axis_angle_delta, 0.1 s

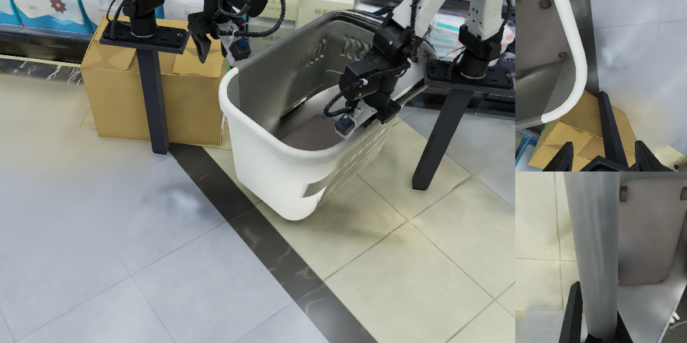R -165 -162 370, 7 6 -100, 62 78 9, 6. L -160 191 517, -6 9 -99, -65 75 10, 52. Camera -1044 0 1203, 64 6 -76, 14 -99 4

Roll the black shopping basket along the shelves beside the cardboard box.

right position: -0.4 0.2 0.5; rotation: 0.30 0.77 0.56 1.3; gripper: 0.3
left position: 0.0 0.0 0.0; gripper: 5.2
